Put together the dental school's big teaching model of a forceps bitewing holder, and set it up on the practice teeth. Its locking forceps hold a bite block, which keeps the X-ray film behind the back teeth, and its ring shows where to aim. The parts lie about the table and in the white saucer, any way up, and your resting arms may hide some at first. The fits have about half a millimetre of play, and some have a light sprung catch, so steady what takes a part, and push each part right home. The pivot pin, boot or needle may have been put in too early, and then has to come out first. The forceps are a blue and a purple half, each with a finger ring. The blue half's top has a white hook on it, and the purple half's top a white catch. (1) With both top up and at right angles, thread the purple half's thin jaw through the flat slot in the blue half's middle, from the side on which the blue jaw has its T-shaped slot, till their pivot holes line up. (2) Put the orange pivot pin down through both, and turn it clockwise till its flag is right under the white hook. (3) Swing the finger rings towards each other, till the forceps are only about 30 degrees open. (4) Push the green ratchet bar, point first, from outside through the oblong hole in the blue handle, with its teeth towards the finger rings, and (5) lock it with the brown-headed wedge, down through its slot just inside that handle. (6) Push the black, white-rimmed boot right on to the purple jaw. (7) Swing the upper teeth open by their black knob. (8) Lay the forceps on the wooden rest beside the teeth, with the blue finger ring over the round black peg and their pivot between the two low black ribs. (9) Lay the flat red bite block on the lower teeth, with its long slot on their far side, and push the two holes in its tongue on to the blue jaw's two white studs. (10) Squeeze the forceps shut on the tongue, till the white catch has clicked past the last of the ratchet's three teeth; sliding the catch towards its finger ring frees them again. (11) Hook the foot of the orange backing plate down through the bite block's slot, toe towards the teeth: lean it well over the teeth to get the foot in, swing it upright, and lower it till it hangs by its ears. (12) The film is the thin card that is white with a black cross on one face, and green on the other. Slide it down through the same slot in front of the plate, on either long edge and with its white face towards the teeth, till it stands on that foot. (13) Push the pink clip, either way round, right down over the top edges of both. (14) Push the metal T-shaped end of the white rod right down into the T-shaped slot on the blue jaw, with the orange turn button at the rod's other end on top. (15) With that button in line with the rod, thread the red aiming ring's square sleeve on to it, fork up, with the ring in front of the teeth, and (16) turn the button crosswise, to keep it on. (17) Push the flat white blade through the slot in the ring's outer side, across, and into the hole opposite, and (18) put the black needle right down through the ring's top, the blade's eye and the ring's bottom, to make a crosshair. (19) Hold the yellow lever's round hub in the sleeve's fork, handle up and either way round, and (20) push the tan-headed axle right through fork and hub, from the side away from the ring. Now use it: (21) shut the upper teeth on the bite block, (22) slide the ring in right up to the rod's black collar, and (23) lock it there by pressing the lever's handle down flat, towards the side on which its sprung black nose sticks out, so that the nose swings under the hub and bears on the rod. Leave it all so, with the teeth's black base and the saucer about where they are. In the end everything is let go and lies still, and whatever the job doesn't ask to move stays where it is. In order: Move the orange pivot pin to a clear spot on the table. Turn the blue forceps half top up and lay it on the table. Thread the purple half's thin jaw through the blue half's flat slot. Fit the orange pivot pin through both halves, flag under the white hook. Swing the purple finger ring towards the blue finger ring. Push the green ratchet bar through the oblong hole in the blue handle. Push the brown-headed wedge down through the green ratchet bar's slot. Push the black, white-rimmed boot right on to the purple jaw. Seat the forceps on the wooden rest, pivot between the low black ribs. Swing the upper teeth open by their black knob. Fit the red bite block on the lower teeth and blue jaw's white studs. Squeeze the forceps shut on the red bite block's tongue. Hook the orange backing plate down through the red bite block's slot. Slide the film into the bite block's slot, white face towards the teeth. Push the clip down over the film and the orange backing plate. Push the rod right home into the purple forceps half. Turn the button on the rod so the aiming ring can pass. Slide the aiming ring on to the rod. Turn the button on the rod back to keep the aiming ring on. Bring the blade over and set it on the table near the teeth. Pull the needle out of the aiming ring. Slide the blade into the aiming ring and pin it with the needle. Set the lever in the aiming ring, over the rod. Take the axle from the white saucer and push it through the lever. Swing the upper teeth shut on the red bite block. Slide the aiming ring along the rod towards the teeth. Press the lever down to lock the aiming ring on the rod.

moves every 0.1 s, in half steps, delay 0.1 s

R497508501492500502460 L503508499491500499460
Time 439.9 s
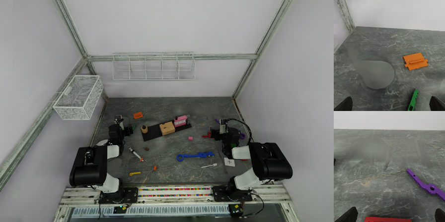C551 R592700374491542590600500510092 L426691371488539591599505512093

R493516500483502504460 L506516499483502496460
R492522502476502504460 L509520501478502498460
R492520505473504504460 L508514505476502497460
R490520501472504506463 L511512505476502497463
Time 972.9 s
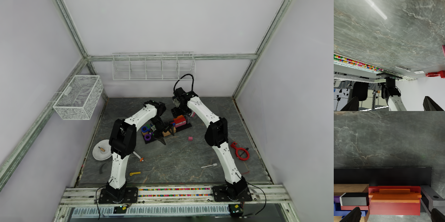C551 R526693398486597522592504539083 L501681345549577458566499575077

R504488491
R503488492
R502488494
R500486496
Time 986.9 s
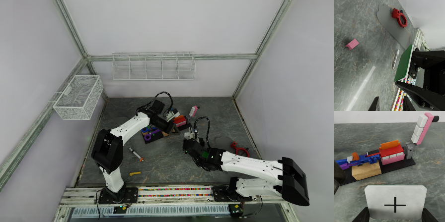C551 R537677341484553583599506514061 L511671350581557485534434433028

R501504498 L517454504543526470500
R501504498 L514458504540524471500
R501504498 L514464504536522473500
R501504498 L513468506533522474500
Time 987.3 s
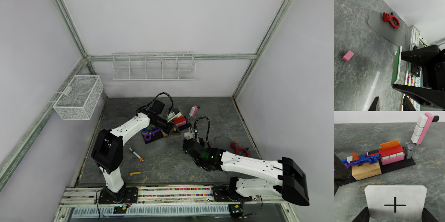C551 R537677341484553583599507514061 L513670351584552484521442421028

R501504498 L510472506527516480500
R501504498 L507476507521512482500
L506480509516508486500
L505480508513506487500
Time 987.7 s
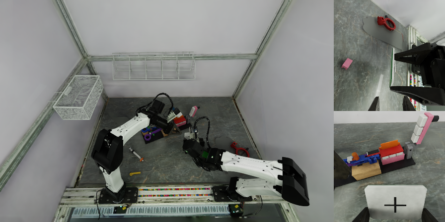C551 R537677341485553583599507514061 L514669351585550483514447416028

L505482508510504488500
L505482508509504489500
L506484506508502491500
L503488502504502493500
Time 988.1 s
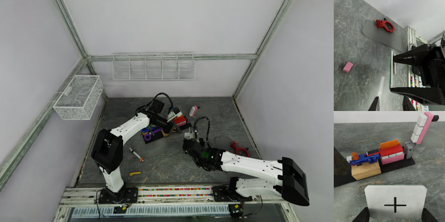C551 R537677341485554583599506514061 L514667352587547483511449415028

L502492501
L500496500
hold
hold
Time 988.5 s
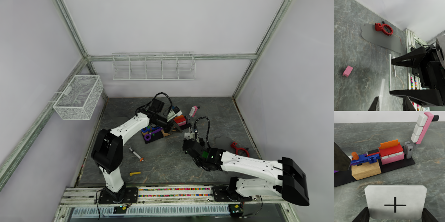C551 R537677341485554583599507514061 L515666352588545483510450414028

hold
L515506498
L529510499
L536514499
L536516499
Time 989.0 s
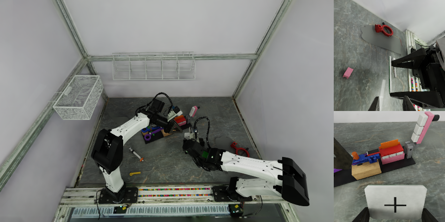C551 R537677341484554583599507514062 L516666352588544484508451413028

L531524501
L525528502497496505500
L522528502497496505500
L523528501497496508500
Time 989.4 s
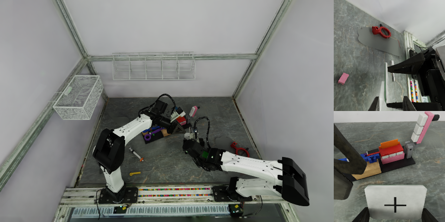C551 R537678341484554583599506514062 L520667351588543482507451413028

L518524505498496506500
L518526502497496508500
L518528502497496508500
L516528501497496508500
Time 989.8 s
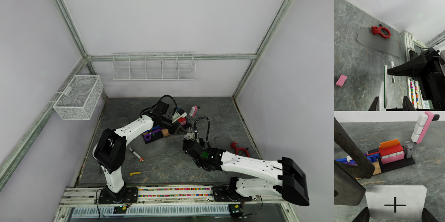C551 R537678341484554583599506514062 L522668351588543482507451413028

L513526501497498508500
L509522504498496506500
L508520505498496506500
L507518504498496506500
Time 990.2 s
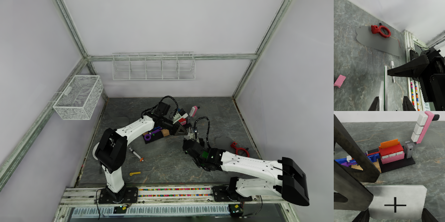C551 R537678341484554583599506514062 L523669350588544482507450413028

L507516504498496506500
L505516503497498505500
L502510504
L502504504
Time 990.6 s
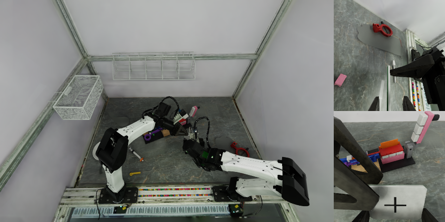C551 R537678341485554583599506514062 L523671351587546483509450414028

hold
L502494501
L500494500
L502492501
L502494501
L500494500
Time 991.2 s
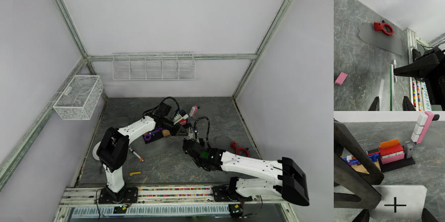C551 R537678341485554583599506514062 L523671351587546483510449414028

hold
hold
hold
L499498497500500500472
L501498498500500500472
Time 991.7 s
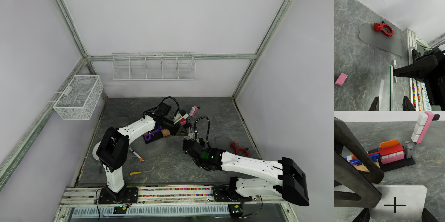C551 R537678341485554583599506514062 L523671351587546483510449414011

L500498500500500500490
hold
hold
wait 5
R500500500500500500514
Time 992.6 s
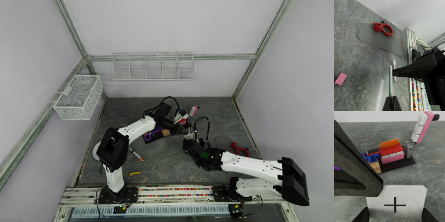C551 R537678341484554583599506514062 L523671351587546483510449415003

R500500500500500500513
R500500500500500500510
hold
hold
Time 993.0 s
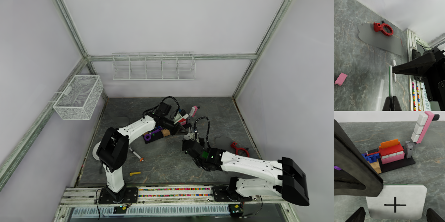C551 R537678341484554583599506514073 L523671351587546483510449415003

hold
R503498495
R506496490499500497500
R509494487
R510488485
R511482486
R514478485503506502500
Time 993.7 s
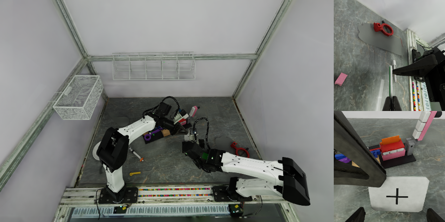C551 R537678338484556581599504517073 L523671351587546483510449415003

R515470481505506503500
R515462474505506503500
R511460476504506505500
R506458483506506506500
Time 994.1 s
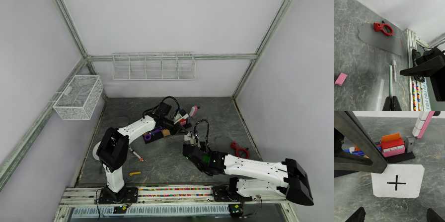C551 R537676334483556581598504518073 L523671351587546483510449415003

R506466494506506506500
R509474501505506503500
R508476505504506505500
R506476506504506505500
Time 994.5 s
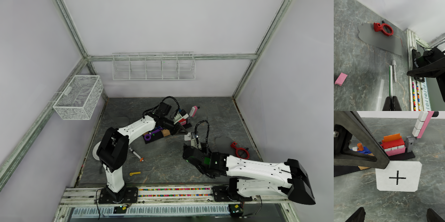C551 R537675332483556581598504517073 L523671351587546483510449415003

R506474506506506506500
R503474507506506506500
R504478505504504505500
R502486504
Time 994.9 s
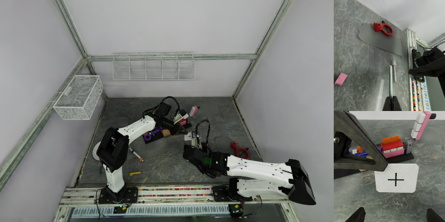C551 R538673333483554582599506516073 L523671351587546483510449414003

R503496502
hold
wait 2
R499518509493502500500 L495504523511496502498
R495536518483502501500 L490510548521492504498
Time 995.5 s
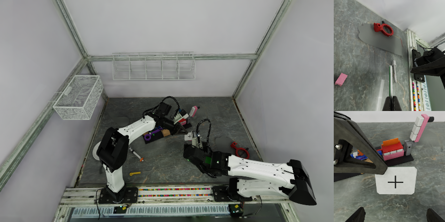C551 R538672333484554583599506515073 L523671351587546483510450414003

R494554525475502503500 L488512571530488505498
R487562525468500506500 L485514586536486507498
R489566531468502506500 L483518596536484507498
R493568541469506504500 L481520600536484507498
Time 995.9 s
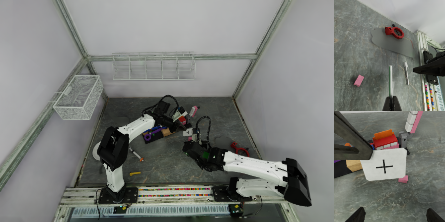C551 R540680338490564576599506508073 L521672360586550495517462409003

R497568541470508502500 L483518596533484507498
R496568540470508502500 L482520598533484507498
R495568542469506504500 L482522598533484507498
R493568541469506504500 L481524597533486507498
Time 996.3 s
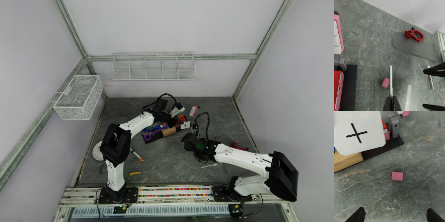C551 R543690346498574567600505498073 L519674373585553510526476406003

R496570540469506504500 L480528599535484508498
R495568537469504504500 L481528597536486507498
R495562534472504503500 L484526592534486505498
R493552526476502504500 L488520578530488505498
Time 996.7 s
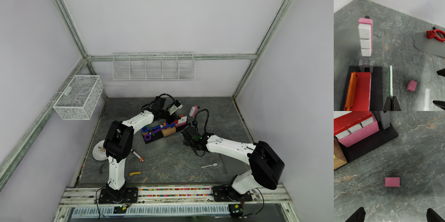C551 R545699353503583556599503489073 L516679385581553523533490406003

R491536511483498504500 L491520563524492503498
R492524497489496502500 L493520548521494501498
R493516493492494502500 L495522542518496502498
R493514493492494502500 L493526536515496503498
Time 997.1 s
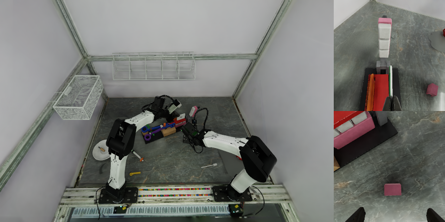C551 R544701355503585553599504487073 L515682390580552530536498407003

R494514494493494500500 L493526529511496502498
R494514494494494501500 L492528523508496503498
R496512495494496501500 L491528518505496503498
R498512496 L490532515505496503498
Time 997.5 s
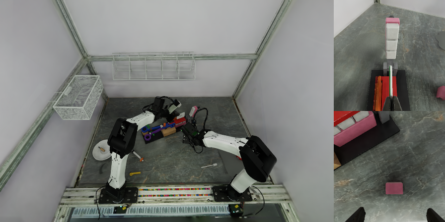C551 R544702355502586551599504489073 L515683394579551534538503407003

R498508499 L489538514
R500506500 L490538512
L490536508
L491530506
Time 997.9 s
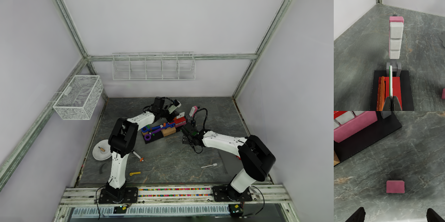C551 R543703354501587550599504490073 L515685395579550535539504408003

L492524505
L491524503
L491526503
L491524503
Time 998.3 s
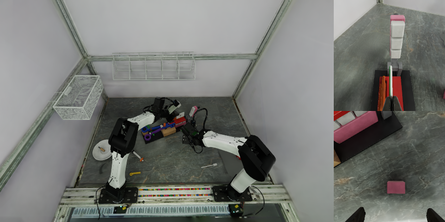C551 R543703355501587550599505490073 L514686395579550536539504408003

L494518501
L497508501
L500498500
L503496499
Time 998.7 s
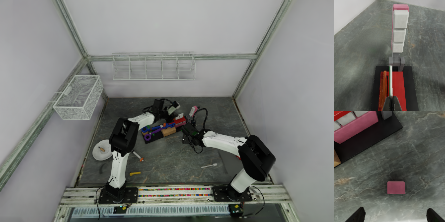C551 R543703355501587550599505490073 L513688395578551536539504408003

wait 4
L502502501
L502508504501502498498
L499510509
L496512514
L495506511
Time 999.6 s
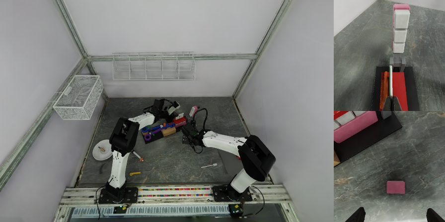C551 R543703355501587550599505490073 L513690396578552536539505408003

L499496509
L503492507
L506496506
L507502504
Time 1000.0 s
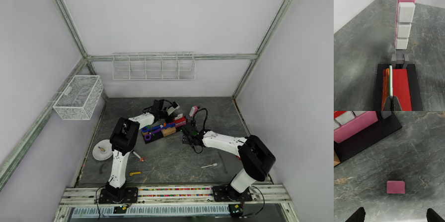C551 R543703355501587550599505490073 L512691397578552536539505408003

L505506503
L503504502
L504498500
L504496500
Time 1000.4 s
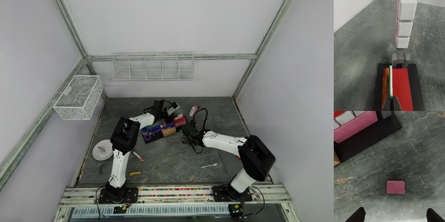C551 R543703355501587550599505490073 L513692397578552536539505408003

L504498500
L504496500
L504498500
L503496499
L503496499
L503496499
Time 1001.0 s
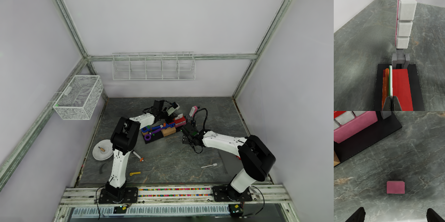C551 R543703355501587550599505490073 L513692397578551536539505408003

hold
hold
hold
hold
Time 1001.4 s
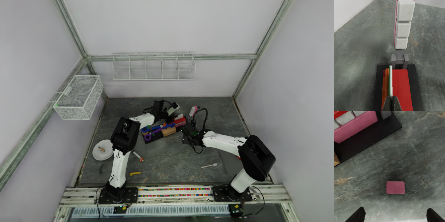C551 R543703355501587550599505490073 L513692397579551535538505408003

hold
L501500503
L502506501497500498498
L499512502
L499518502
L497514501497498498498
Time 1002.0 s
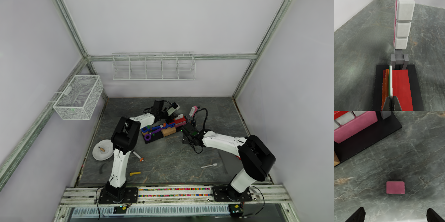C551 R543703355501587550599505490073 L513693397579550534538504407003

L497508501
L497504501
L497506501
L496506500
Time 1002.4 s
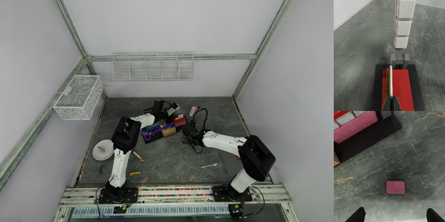C551 R543703355501587550599505490073 L513694397580550534537503407003

L496508500
L497508498
L497506498
L498506496
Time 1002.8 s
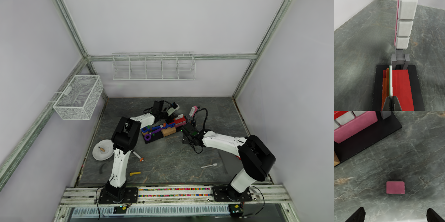C551 R543703355501587550599505490073 L513694397580549534538503408003

L498506499
L499504497
hold
L498502499499500502514
L498502499499500502508
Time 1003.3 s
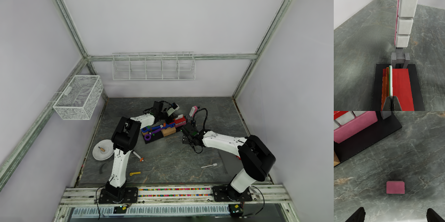C551 R543703355501587550599505490073 L513695397580550534538502408005

L500502500499500502505
hold
hold
hold
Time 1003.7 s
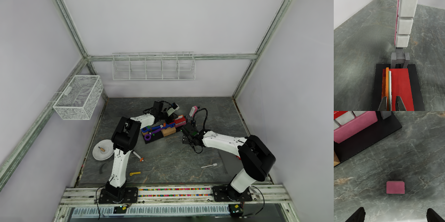C551 R543703355501587550599505490073 L513695397580550534538502408011

hold
L491494496
L484488492
L478484490
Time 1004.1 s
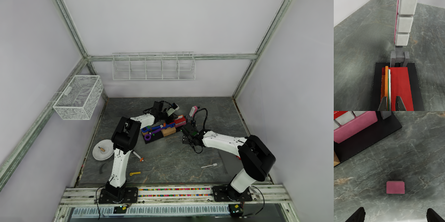C551 R543703355501587550599505490073 L512695397579551534539501408011

L477478488
L481470485
L480466483
L479456484504504498500
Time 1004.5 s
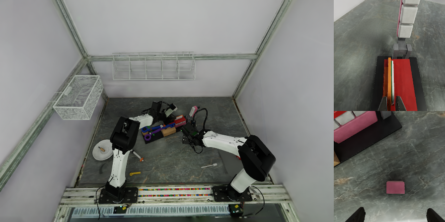C551 R543703355501587550599505490073 L509697396578553534540500408011

L486450489508504495500
L493450493508504495500
L501456491508506495500
L505462489506506494500
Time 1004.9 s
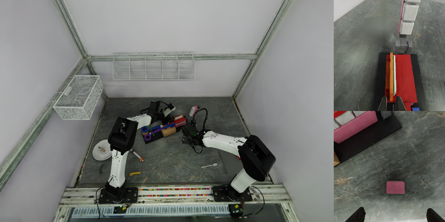C551 R543703355501587550599505490073 L506696396577553534541500409011

L504462491508506495500
L505460492508506495500
L504464493508504495500
L503474495505504496500
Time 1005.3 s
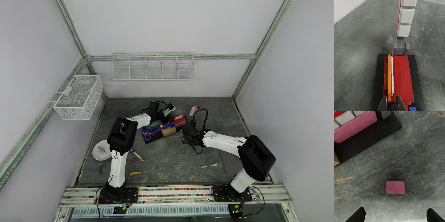C551 R543703355501587550599505490073 L507692395579551534539502408011

L502492497
L501504498
L500506500
L500506500
